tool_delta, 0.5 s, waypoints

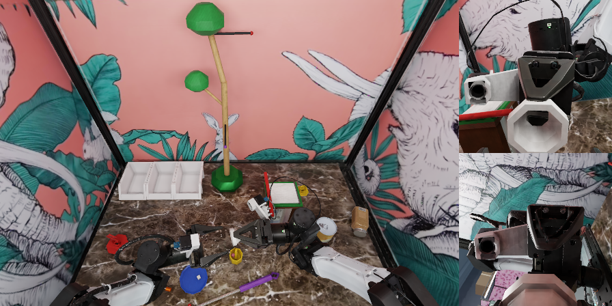R 14 626 288, -100 -4 -7, -5 97 25, 45. L -32 633 277, 97 -18 19, 23 24 -94, 64. Camera 882, -1 71 70, 100 1 0

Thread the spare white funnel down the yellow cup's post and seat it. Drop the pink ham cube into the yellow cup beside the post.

R500500500500500500455 L502501524501501502501
